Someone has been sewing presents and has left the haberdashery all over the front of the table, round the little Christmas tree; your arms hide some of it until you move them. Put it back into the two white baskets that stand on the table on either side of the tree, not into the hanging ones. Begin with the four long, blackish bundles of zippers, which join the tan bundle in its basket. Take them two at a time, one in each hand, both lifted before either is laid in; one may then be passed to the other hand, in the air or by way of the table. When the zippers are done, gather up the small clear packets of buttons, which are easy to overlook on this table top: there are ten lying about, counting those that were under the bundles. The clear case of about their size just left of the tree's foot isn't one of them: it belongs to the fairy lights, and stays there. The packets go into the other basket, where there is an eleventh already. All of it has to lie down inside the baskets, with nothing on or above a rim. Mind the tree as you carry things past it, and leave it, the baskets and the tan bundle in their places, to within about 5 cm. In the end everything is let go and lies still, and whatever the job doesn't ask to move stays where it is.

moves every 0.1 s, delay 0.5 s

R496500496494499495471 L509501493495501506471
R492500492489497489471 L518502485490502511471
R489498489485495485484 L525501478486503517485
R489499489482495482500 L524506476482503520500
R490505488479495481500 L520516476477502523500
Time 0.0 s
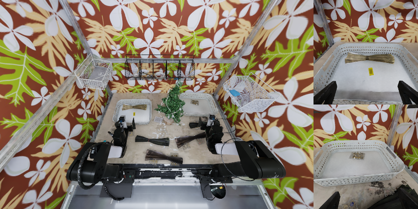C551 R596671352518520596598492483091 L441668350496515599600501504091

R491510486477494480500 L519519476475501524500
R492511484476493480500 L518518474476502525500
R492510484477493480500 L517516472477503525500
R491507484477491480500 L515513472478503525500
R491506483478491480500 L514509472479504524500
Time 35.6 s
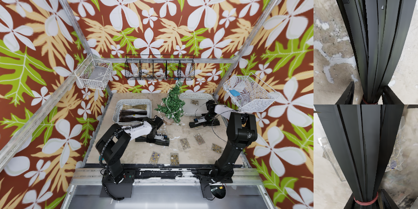C551 R601699352499600502491498600032 L489698318502600504488504401030

R499489493495499500490 L486489495495500504490
R489469491496499500490 L482469504496500504490
R480450489497499500490 L477451513496500504490
R473440489 L479440523
R467434488 L480437525
R476450490 L484455511499503501490
R488470491 L488473499498504502490
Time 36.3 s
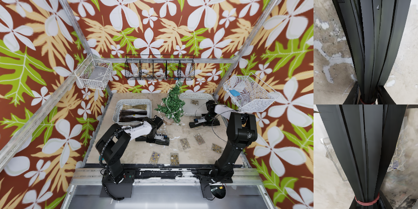C551 R601699351499600500491500600026 L488698317501600502488502401023

R496486493 L492485492498504502490
R498490496 L495487495
R498490499 L497487498
R499490501 L498487499
R499490502 L499488500
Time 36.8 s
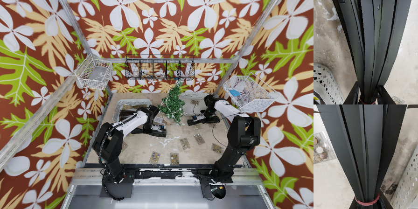C551 R592682349499600499488500599026 L482682327500600501491501400023

R500491502 L501490502
R500493502 L501494502
R500495501 L501499502
R500498501
hold
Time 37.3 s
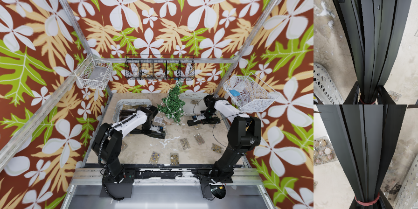C551 R592681347499600497490503599026 L480681325498600498488498401023

hold
hold
R504506489500498500490 L491500510
R509511478500497500490 L482498520500498500490
R507515465500496500490 L474498530
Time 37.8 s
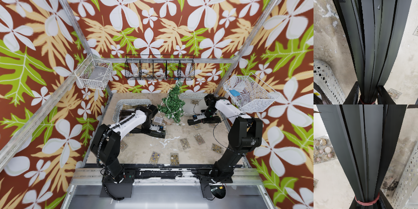C551 R592679347499600498491502600026 L480679325499600500487499401023

R505517461500495500490 L470500532499498500481
R495514465501495500490 L470505530497500501481
R486511468501496500490 L470507528496501502481
R476507473502498500490 L471507529496502502490
R468505475501500500490 L471507530497502501490
R465504477500503500490 L471508530497501501490
R466503477499506500490 L472509529496501501490
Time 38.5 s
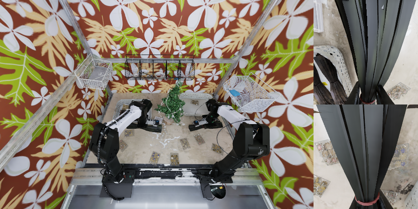C551 R592682335500600497488503599026 L472675335500600503492503400020

R466503475499507500490 L474509531496501501490
R467502473498507500490 L475510531496500501490
R467501472497507500490 L478511532496499501490
R467501472497507499490 L480512532495499501490
R467502472496507499490 L483516533495498501490
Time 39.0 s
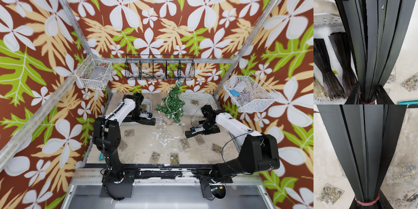C551 R582682325500600500484500599026 L461675350500600504493504400020

R467502472496507499490 L485519533495498501490
R468503475496507499490 L486522532497497500490
R466502478497507499490 L486523532500497500490
R463501483498507499490 L484523532503496500490
R460502489499507499490 L483523534507496500490
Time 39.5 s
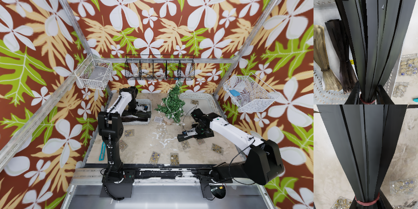C551 R566679317499600502486498599026 L452674366499600505495505400020

R459506494498507499490 L483526537510496499490
R460509496498507498490 L483529541512496499490
R459510499498507498490 L487538534507497499490
R457510500498507499490 L491548525502498500490
R457511501499506499490 L496549515
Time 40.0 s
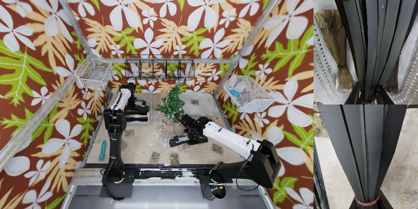C551 R550677307499600501488499599026 L447678381499600510499510400020

R457512501499506499490 L498543509498499500490
R457513502499505498490 L498529506499499500526
R457514503499505498490 L498523503498499500526
R458515503498505498490 L498522501497499500521
R460516502498504498490 L498521500497499500500
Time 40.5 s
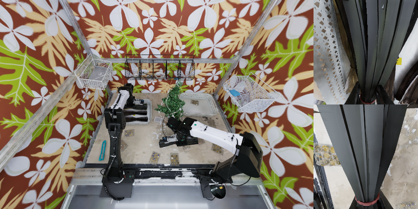C551 R533678306499600500492499600026 L442687391499598518503519402020

R460518501498504497490 L498512500499499500500
R460520500498504497490 L498502500
R461523500498504497490 L499493498501500499517
R463526500498504497490 L500484496501500499517
R466532501498504497490 L502475492501500499509
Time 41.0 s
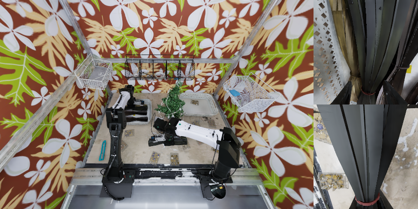C551 R515679307498600501496499600026 L442691393498598519503519402045

R468537501498503497490 L504465487500501499500
R474543500498503496490 L508463481498502499500
R479546499498502496490 L511466477496502500500
R488543499498502497490 L512473473494503500500
R493539500 L515479470492504500500
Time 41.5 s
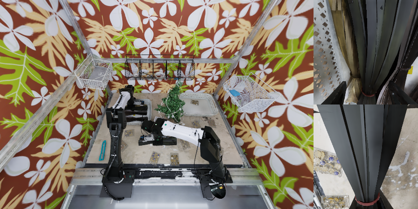C551 R497683309498600501499499600026 L442691393498598519503519402061

R496529501500501500520 L516482467491504500500
R498524500500500499520 L515484465490504500500
R501522498499500498518 L514486463491504500500
R501520498 L514488461491504500500
R503507498 L515489461493504500500
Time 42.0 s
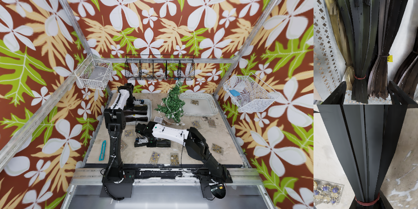C551 R489695309501600499502501600026 L444682387498599514502514401061

R504493498 L515489463495504500500
R516484497499505498500 L515490465497503499500
R526476497499508498500 L514490469499503499500
R528478497499509499500 L511492478
R533479498500510500500 L513493478501502499500
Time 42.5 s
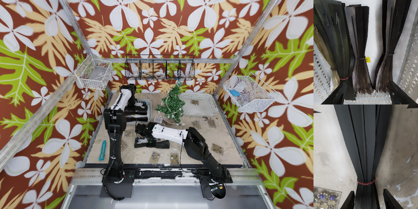C551 R488696309499600500502500600045 L449679376498600504497504400061

R538486501500513501500 L514495475
R545493502500515500500 L516496468500502499500
R543494503501516502500 L517495467
R540494503502516503540 L519495469
R539495503502515503540 L520496470
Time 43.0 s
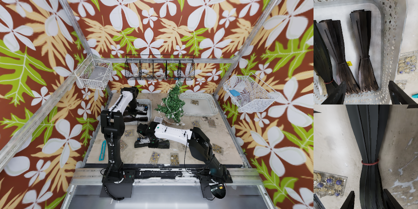C551 R494691307502600499507501600045 L453676363497600499492499400061

R539495503502515503522 L524498471
R540496502502515503500 L526499472501497498500
R541497501502515503500 L528499473501496498500
R540497500502515503500 L528500473501495498500
R540497499501515502500 L529499473501494499500
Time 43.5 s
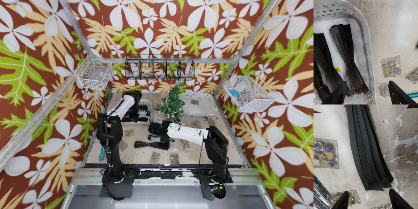C551 R513688305504600498524501597073 L459674351497600499488498401061

R540497498501515502500 L529499472500493499500
R542497497501515501500 L529498471500493499500
R542497496501515501500 L527499470500492499500
R543497496500515501500 L525499467500492499500
R544498495500515501500 L525498466500492499500
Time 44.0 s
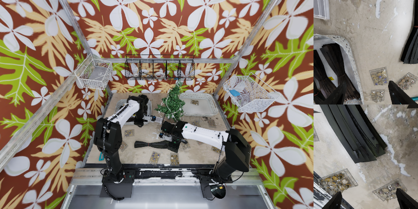C551 R531686304503600498542500591085 L469674341497600500488500401061

R545498496499516500500 L524498466499493499500
R545498496499516500500 L524498466499493499500
R544498500498517500500 L523499464499493499500
R545499502498517500500 L522499462499493499500
R542502509497517500500 L522499461499493499500
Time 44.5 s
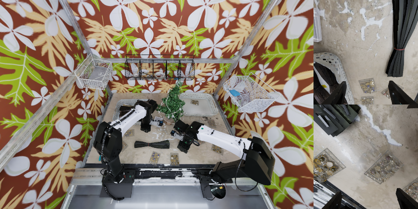C551 R547683303500600500559499581085 L481673330498600500491500400061

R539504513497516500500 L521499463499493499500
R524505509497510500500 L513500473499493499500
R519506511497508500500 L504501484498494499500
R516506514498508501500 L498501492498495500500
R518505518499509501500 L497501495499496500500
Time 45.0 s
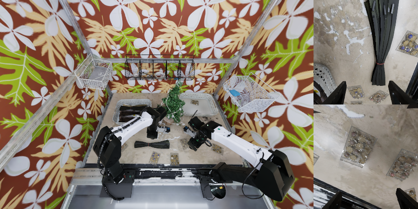C551 R566681305500600502579499562085 L492672317498600501494501400061

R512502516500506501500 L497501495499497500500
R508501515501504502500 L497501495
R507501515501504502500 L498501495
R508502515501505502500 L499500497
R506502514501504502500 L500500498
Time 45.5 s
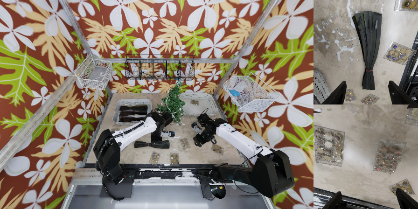C551 R577682309501600499589499546085 L497672310498600501497501400061

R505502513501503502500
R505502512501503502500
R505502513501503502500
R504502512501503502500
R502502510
